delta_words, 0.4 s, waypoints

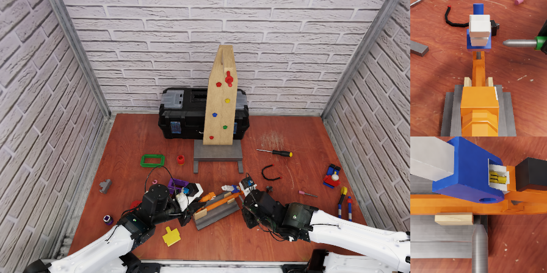R 155 773 312, -28 78 55, 90 1 45, 14. L -5 746 316, 83 38 41, 45 -1 -89, 16. Camera 887, 1 78 63, 100 -1 0

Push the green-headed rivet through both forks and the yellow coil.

R down 3 away 7 tipnear 1 tipright 1 close 6 L right 0 close 7
